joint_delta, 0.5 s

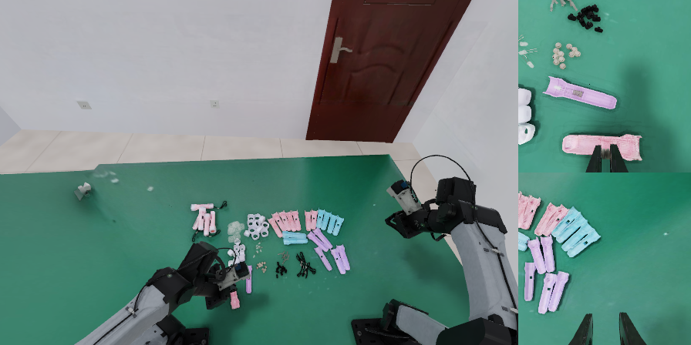R joints -24 64 62 -63 -23 -39, 254 -351 198, 53 19 -83, 35 -94 0, 23. L joints -35 48 23 -37 23 33, 123 140 61, 13 -57 -81, -96 -26 4, 9. Camera -93 70 807, 68 -3 -73, -5 -100 0

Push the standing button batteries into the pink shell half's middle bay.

R500500500500500500501 L501518486501501503498
